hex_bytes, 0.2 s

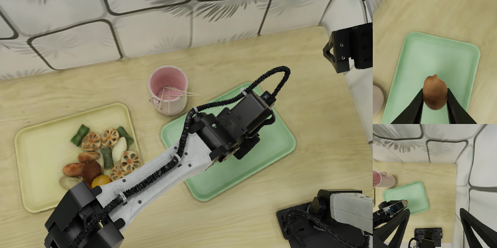R 301 492 309, -10 88 47, 97 -2 24, 94. L 129 722 217, 34 88 33, 68 1 -73, 39. Camera 797, 0 95 31, 100 0 0

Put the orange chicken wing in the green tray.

8008008008008008000008828478A97E580683CA3F
